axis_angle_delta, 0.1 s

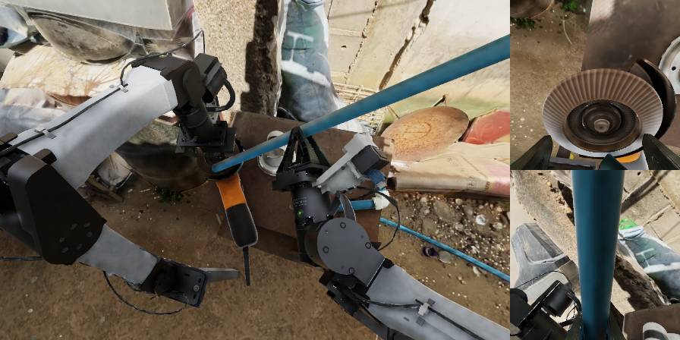R 298 42 279, 94 32 14, 32 -63 -71, 20. L 310 255 113, -6 1 -100, 20 -98 -2, 86. Camera 94 23 615, 35 21 -91, 25 -96 -13

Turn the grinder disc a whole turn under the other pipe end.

right position: 0.0 0.0 0.0; gripper: 0.0
left position: 1.1 -0.1 2.2; rotation: -0.02 -0.35 0.94 10.6; gripper: 8.6
